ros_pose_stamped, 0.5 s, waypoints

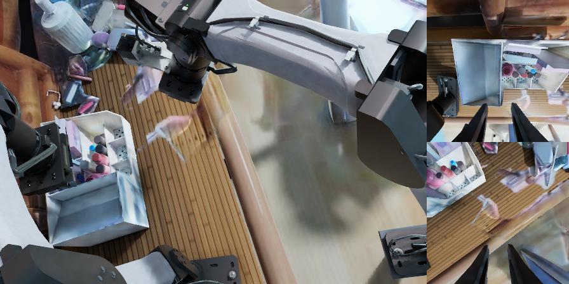R 329 160 516, 19 41 -89, 90 -43 -1, 29. L 196 375 542, -3 16 -99, 99 16 0, 36. Camera -5 0 1058, 36 19 -91, -12 -96 -25
right_pose: {position: {x: 0.3286, y: 0.1596, z: 0.5158}, orientation: {x: -0.822, y: -0.519, z: -0.197, w: 0.128}}
right_gripper: {position: 0.0293}
left_pose: {position: {x: 0.1959, y: 0.3745, z: 0.5417}, orientation: {x: -0.645, y: -0.759, z: -0.052, w: 0.063}}
left_gripper: {position: 0.0358}

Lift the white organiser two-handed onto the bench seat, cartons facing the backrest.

right_pose: {position: {x: 0.3292, y: 0.1593, z: 0.5160}, orientation: {x: -0.823, y: -0.518, z: -0.196, w: 0.125}}
right_gripper: {position: 0.0304}
left_pose: {position: {x: 0.1984, y: 0.3766, z: 0.5411}, orientation: {x: -0.649, y: -0.756, z: -0.063, w: 0.059}}
left_gripper: {position: 0.0362}
